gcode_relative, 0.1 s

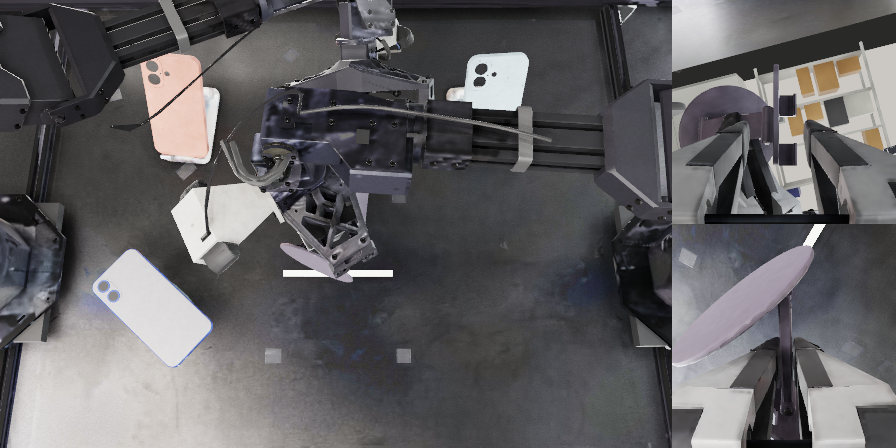R 13 7 174, -12 -15 -98, 86 48 -18, 6. L 71 -27 189, -80 -6 -59, -11 -97 23, 30. Camera -160 -7 805, 28 1 -96, 0 -100 -1

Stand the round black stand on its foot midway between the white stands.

T1 G91 G1 X0.0 Y0.0 Z0.0 A0.0 B0.0 C0.0 S0.0
T2 G91 G1 X-0.2 Y0.3 Z-0.3 A0.1 B0.1 C-0.1 S29.8
